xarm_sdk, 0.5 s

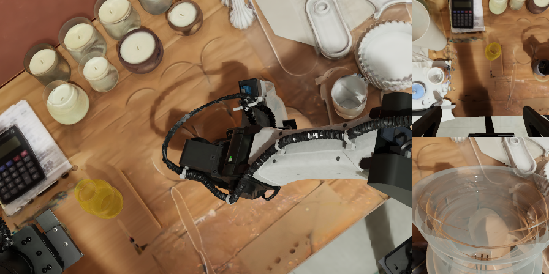R 309 -109 84, 48 -47 -74, -56 -82 15, 66. L 284 257 316, 46 -2 -89, -4 -100 0, 93. Camera 6 10 919, 40 -3 -92, -55 -80 -22
right.set_servo_cartesian([308.6, -109.4, 83.8, 168.2, -41.1, -26.5])
right.set_gripper_position(596)
left.set_servo_cartesian([283.6, 257.4, 315.7, 180.0, -27.5, -2.0])
left.set_gripper_position(844)

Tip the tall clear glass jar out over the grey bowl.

right.set_servo_cartesian([289.9, -107.0, 99.4, 168.7, -39.9, -26.0])
right.set_gripper_position(227)
left.set_servo_cartesian([283.8, 257.3, 315.8, 179.9, -27.5, -2.1])
left.set_gripper_position(850)
